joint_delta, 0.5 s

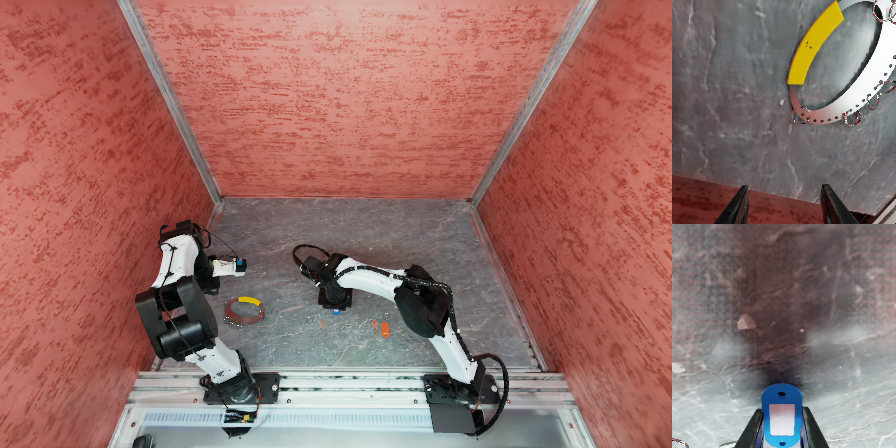R joints 57 129 101 -65 -1 61, 231 45 23, -3 -4 -100, -9 -99 4, 21. L joints 25 94 73 -69 0 98, 262 427 112, -1 0 -100, -96 -29 1, 45. Camera -122 55 895, 63 -1 -78, 0 -100 1

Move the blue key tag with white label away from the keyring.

R390414429503500312495 L500500500500500500501
